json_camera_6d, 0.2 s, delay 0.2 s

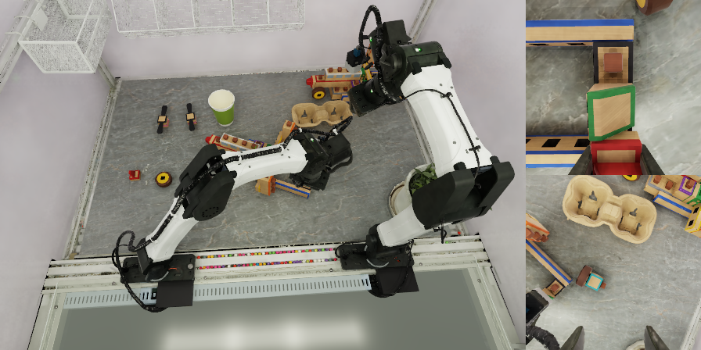R 254 -183 747, -5 7 100, 90 -42 7, 45. L 140 16 873, 12 24 96, 93 32 -20, 31. Camera 844, -2 -47 -88
{"right": {"position": [0.254, -0.183, 0.747], "rotation": [-0.426, -0.904, 0.045, 0.904, -0.422, 0.074], "gripper": 0.045}, "left": {"position": [0.140, 0.016, 0.873], "rotation": [0.352, -0.919, 0.179, 0.928, 0.317, -0.197], "gripper": 0.031}}

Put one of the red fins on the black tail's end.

{"right": {"position": [0.254, -0.183, 0.747], "rotation": [-0.426, -0.904, 0.045, 0.904, -0.422, 0.074], "gripper": 0.045}, "left": {"position": [0.138, 0.018, 0.881], "rotation": [0.349, -0.918, 0.187, 0.930, 0.316, -0.189], "gripper": 0.000}}
